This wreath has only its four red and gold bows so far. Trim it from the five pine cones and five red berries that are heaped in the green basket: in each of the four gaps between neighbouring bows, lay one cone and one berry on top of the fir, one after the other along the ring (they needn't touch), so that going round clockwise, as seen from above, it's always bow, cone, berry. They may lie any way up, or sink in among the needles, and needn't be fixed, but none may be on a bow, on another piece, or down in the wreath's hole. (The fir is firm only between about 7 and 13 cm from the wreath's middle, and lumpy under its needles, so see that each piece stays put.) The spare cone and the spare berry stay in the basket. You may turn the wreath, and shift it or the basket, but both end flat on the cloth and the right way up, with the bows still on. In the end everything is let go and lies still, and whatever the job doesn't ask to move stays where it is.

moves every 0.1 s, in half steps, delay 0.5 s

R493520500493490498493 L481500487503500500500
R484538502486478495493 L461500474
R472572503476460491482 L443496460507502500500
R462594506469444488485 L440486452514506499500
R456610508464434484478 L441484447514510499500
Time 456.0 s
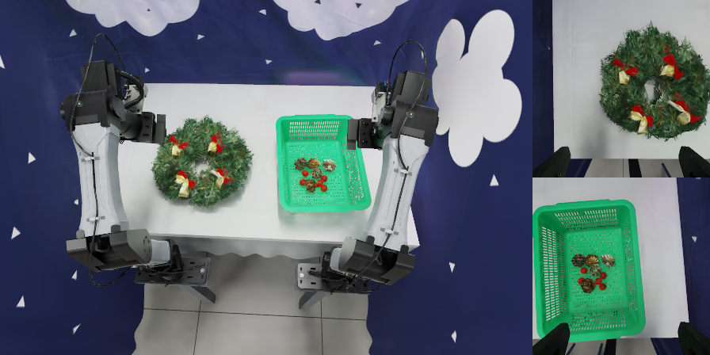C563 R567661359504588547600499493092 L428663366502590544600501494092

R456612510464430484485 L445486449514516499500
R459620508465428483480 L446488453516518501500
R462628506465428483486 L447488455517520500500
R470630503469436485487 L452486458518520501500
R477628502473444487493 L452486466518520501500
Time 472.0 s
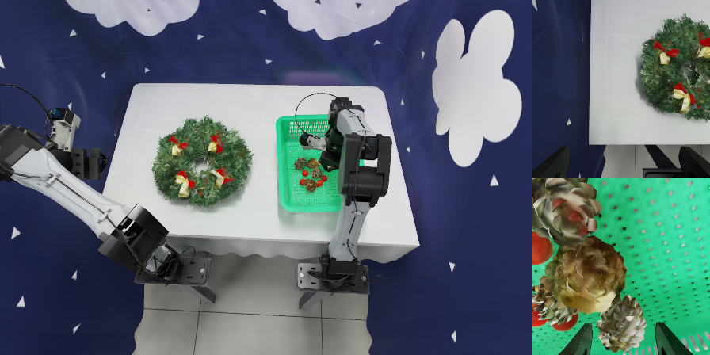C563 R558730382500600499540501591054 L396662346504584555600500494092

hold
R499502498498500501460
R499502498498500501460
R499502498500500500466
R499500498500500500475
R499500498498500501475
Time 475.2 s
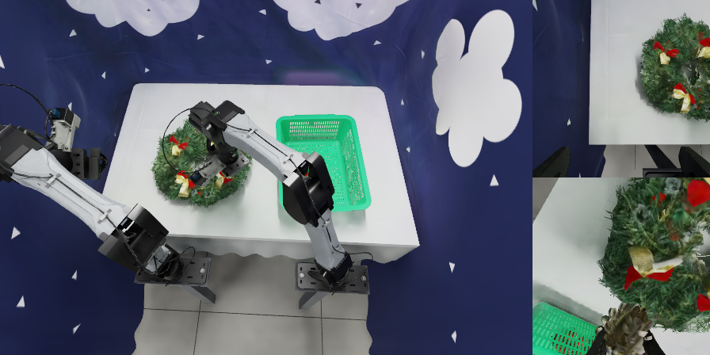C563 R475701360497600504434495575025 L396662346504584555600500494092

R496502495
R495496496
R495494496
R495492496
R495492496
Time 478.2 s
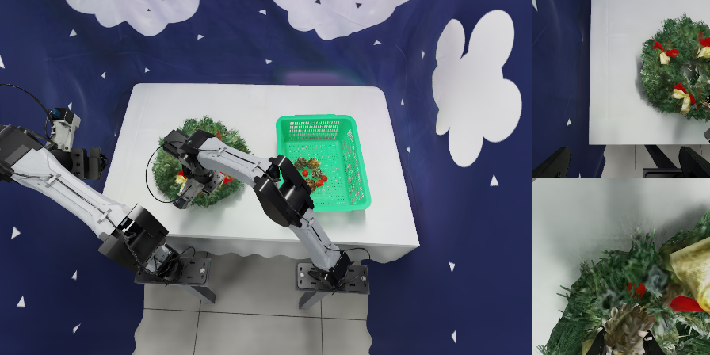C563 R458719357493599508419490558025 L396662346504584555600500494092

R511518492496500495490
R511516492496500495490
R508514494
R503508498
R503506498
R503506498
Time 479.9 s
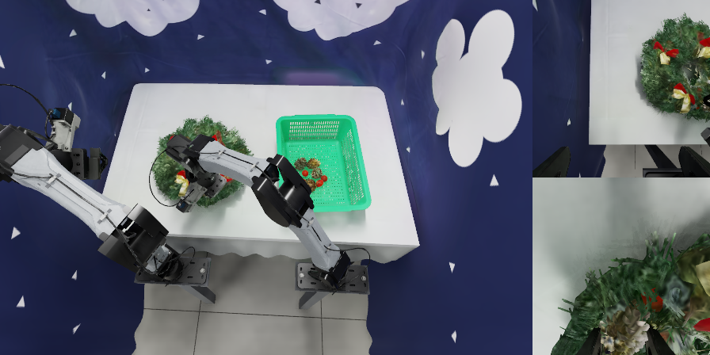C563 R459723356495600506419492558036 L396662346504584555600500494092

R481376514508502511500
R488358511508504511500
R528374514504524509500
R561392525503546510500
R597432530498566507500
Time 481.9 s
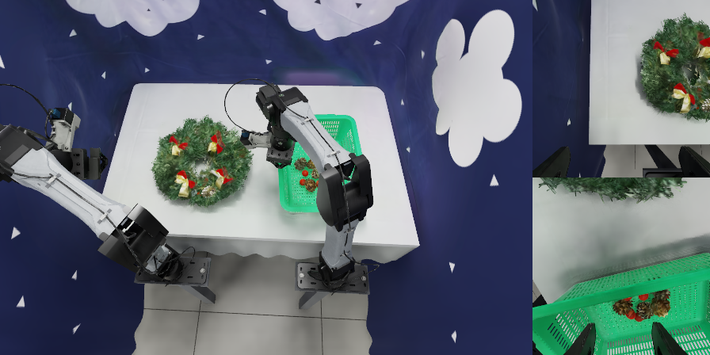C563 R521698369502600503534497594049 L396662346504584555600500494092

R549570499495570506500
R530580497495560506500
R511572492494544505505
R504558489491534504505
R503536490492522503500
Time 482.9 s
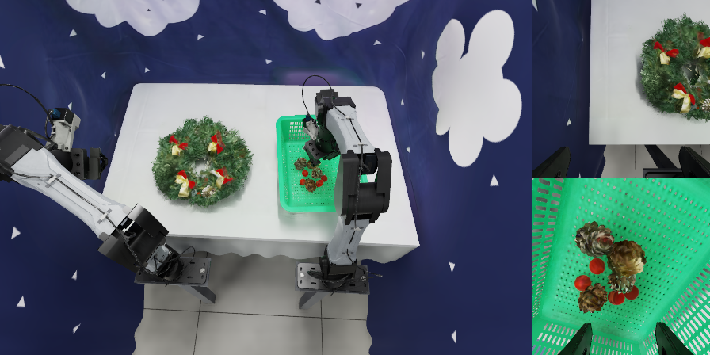C563 R547713373502600500592498540055 L396662346504584555600500494092

R502512496497504502500
R502508499
hold
hold
hold
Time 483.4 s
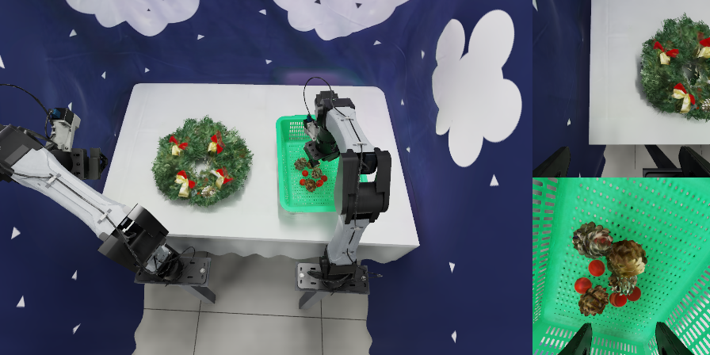C563 R547714372501600500593499538055 L396662346504584555600500494092

hold
R502522499
R502544499
R501564494
R500572493
R500562493
R500548493
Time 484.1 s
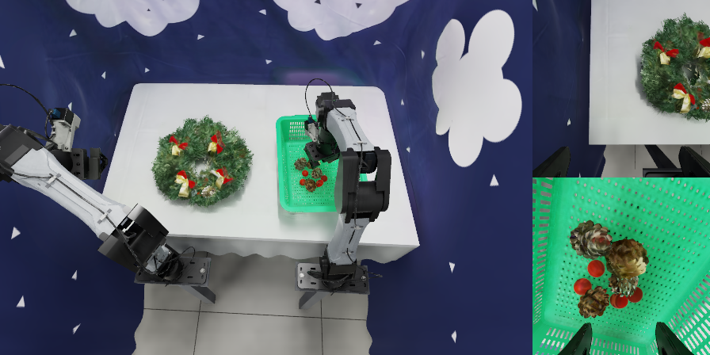C563 R547716372500600499593500536055 L396662346504584555600500494092

R500532497
R499524498
R499514498
R500506497
hold
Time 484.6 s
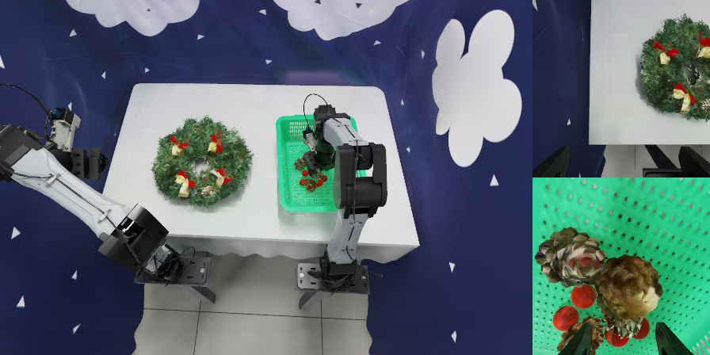C563 R547729372500600499593500536055 L396662346504584555600500494092

hold
hold
R500498503500500500460
R498498501500500500460
R500498503500500500465
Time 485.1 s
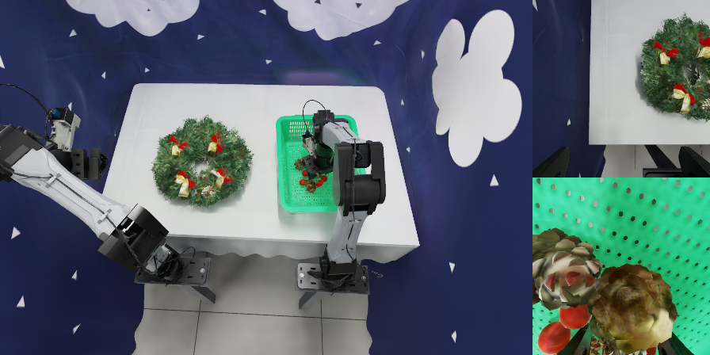C563 R547733371501600498593500536055 L396662346504584555600500494092

R500498503500500500476
R500498503500500500476
R500498503500500500476
R500456517506500501490
R498414531514500502490
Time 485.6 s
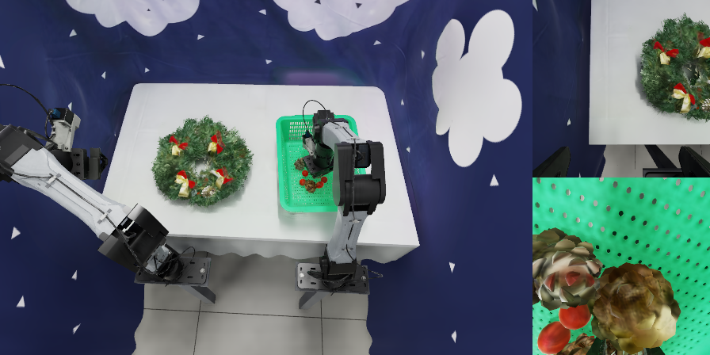C563 R547733371500600498593500536025 L396662346504584555600500494092

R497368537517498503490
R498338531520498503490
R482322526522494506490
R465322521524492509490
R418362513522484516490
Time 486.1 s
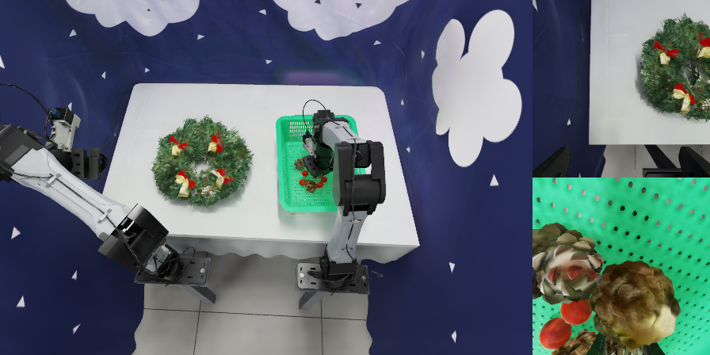C563 R547732371501600496593501536025 L396662346504584555600500494092

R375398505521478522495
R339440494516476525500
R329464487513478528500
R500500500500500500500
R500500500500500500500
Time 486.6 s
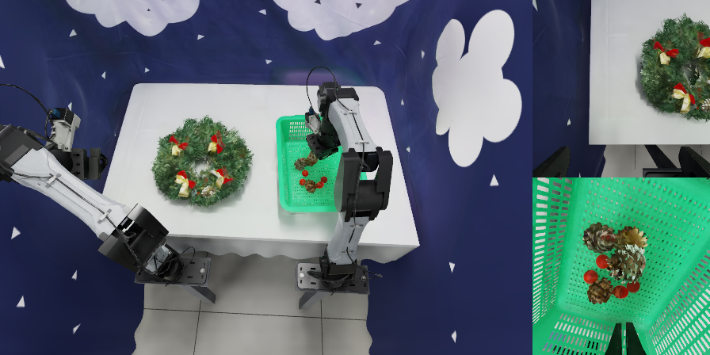C563 R545705374498600499593502537003 L396662346504584555600500494092

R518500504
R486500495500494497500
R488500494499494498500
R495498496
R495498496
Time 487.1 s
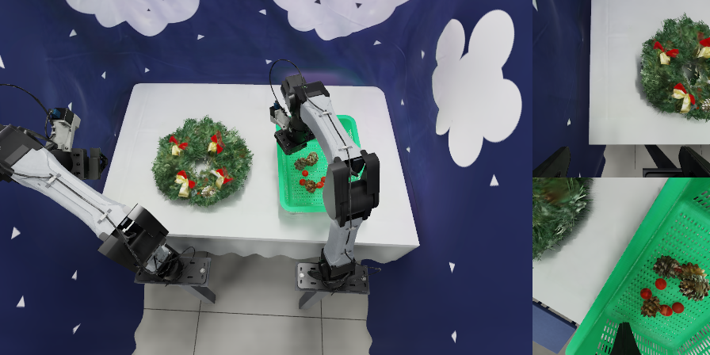C563 R523699373487599502587510549000 L396662346504584555600500494092

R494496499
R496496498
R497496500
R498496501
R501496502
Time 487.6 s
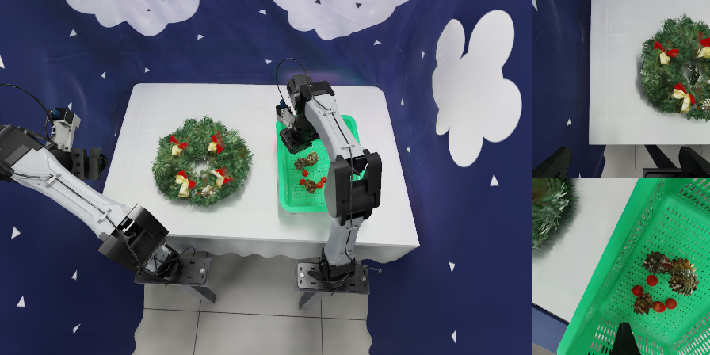C563 R525699373489599502587509548000 L396662346504584555600500494092

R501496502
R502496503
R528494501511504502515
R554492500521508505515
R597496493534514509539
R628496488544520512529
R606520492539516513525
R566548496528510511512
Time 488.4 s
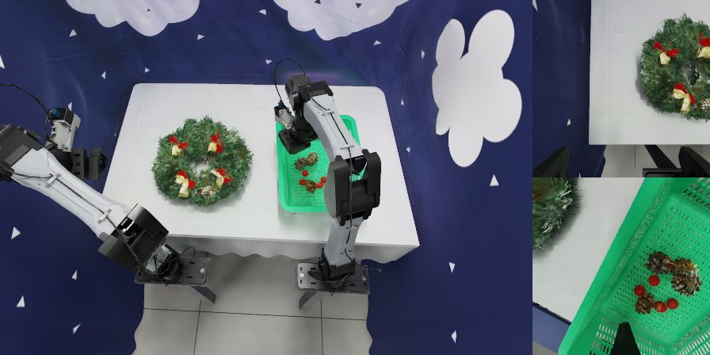C563 R524699373489599502587509549002 L396662346504584555600500494092

R522560496513502511506
R498554491502498509500
R495528494503498508500
R497516492500498507500
R498512487
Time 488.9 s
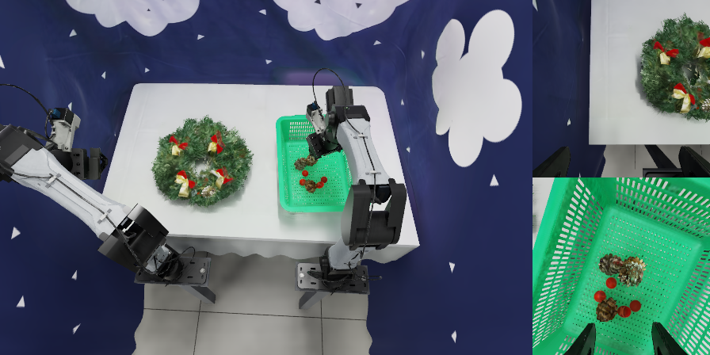C563 R544701376486594531592501538051 L396662346504584555600500494092

R499510488
R500510490
R502510489
R501506492
R499502496
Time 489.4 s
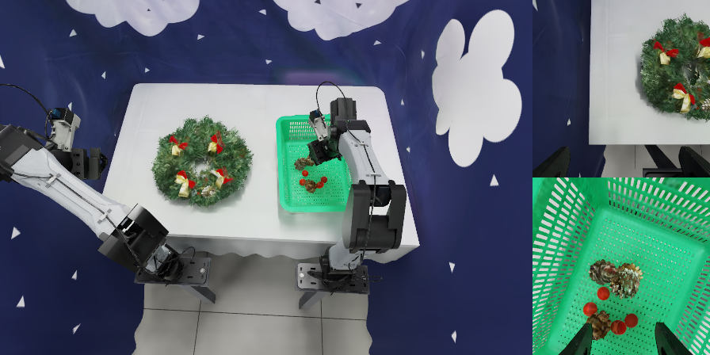C563 R545708377484592535592501539054 L396662346504584555600500494092

hold
R500496500
R500494500
R500494500
hold
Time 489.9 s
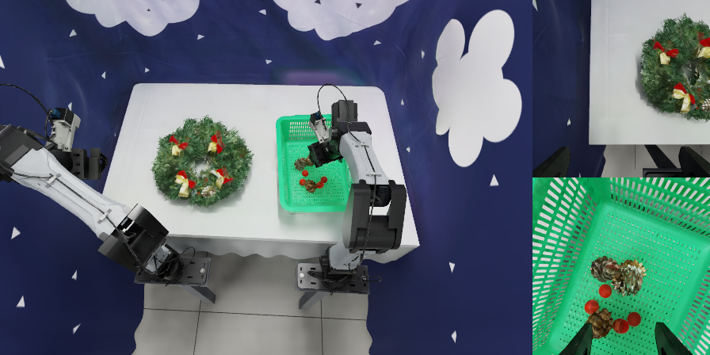C563 R545709376482593533592504539054 L396662346504584555600500494092

hold
hold
hold
R501520512500504500500
R502540523500508500500
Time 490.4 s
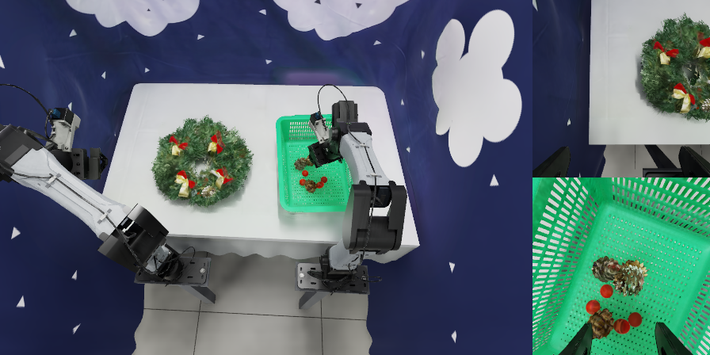C563 R544709375481592533592504539054 L396662346504584555600500494092

R496566525497508500500
R492590523490506500500
R492590513486506501500
R492576509487506499500
R489556506492504499500
R491546504492502499500
R494538499490502497500
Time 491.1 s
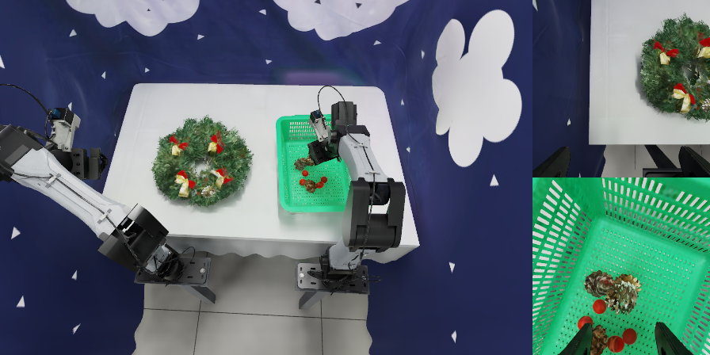C563 R545713381482590539592502538054 L396662346504584555600500494092

R496530495490504497500
R496524495492504496500
R498524497493504498500
R498524497493502498500
R499524496492502499500
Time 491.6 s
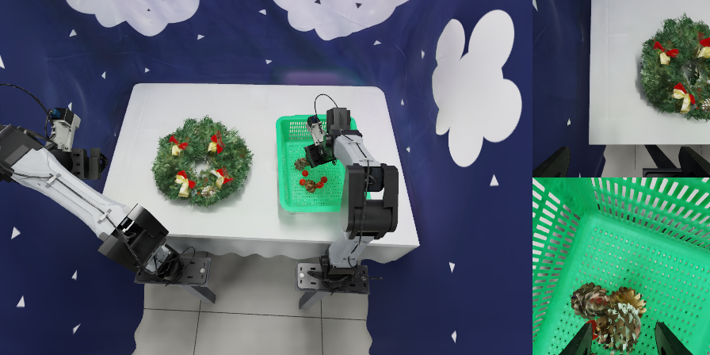C563 R544722383481591538593504537054 L396662346504584555600500494092

R499520496493502498500
R499512496
R499504498
hold
hold
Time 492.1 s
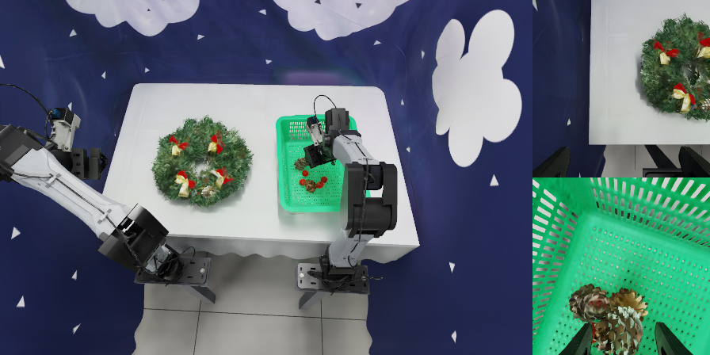C563 R543724383482591537593504536054 L396662346504584555600500494092

hold
hold
hold
R500500500500500500460
R500500500500500500460
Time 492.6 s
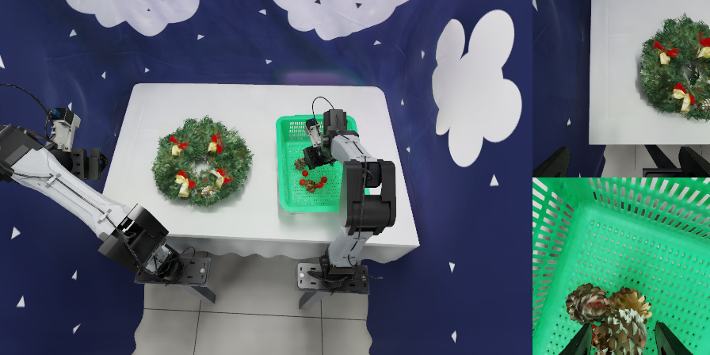C563 R543726383483592535593504535054 L396662346504584555600500494092

R500500500500500500467
R500500500500500500476
R500500500500500500476
R500500500500500500476
R505456504506498501490
R509414508511498502490
R515370494514496502490
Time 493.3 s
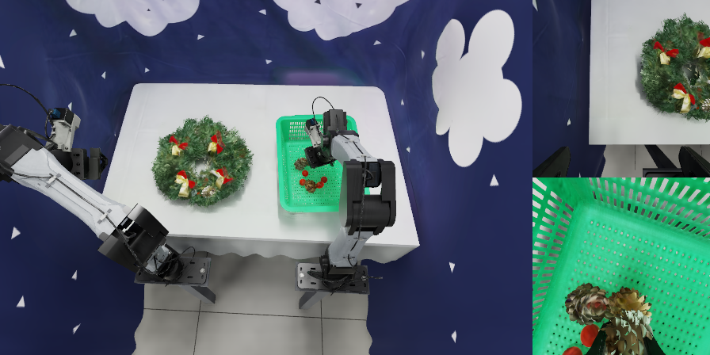C563 R543726383483592535593504535025 L396662346504584555600500494092

R518332491522494503490
R489322486525488507490
R454332482523482508490
R402384485517476513490
R360426492512472516490
R340462491506474518490
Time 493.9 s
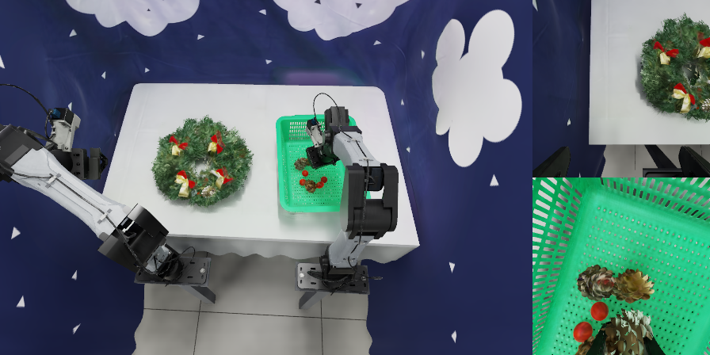C563 R544718378483594529593506535025 L396662346504584555600500494092

R338476493501478519490
R339486497499482518490
R340488501496484518490
R340486501496484518490
R338486503497484520490
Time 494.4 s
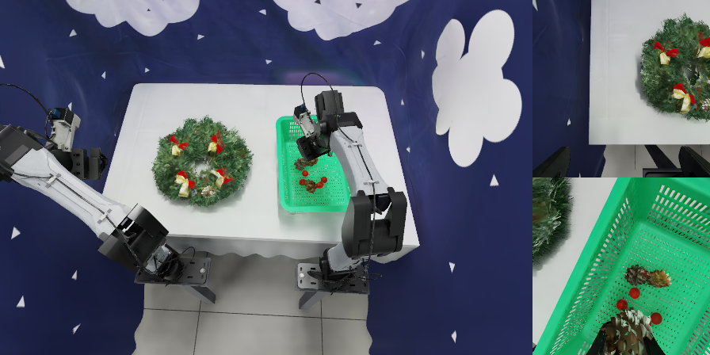C563 R529698373475592531587507549025 L396662346504584555600500494092

R338482503499482518490
R335478502499482518490
R332472505500480520490
R334472503499480523490
R334472503498480521490
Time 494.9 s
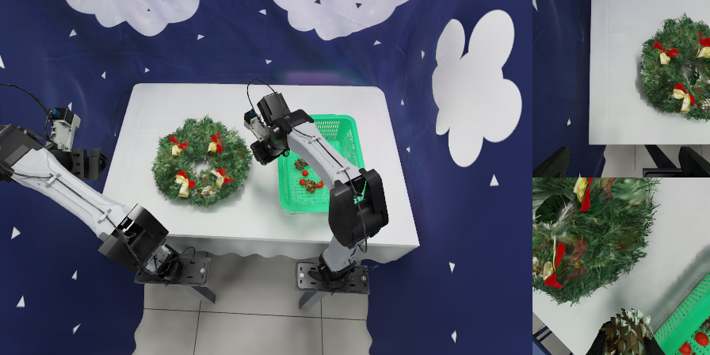C563 R496701370465591522576514563025 L396662346504584555600500494092

R336476499497478520490
R339480497497478520490
R345484495497478520490
R375498495497482517490
R400512496499484516490
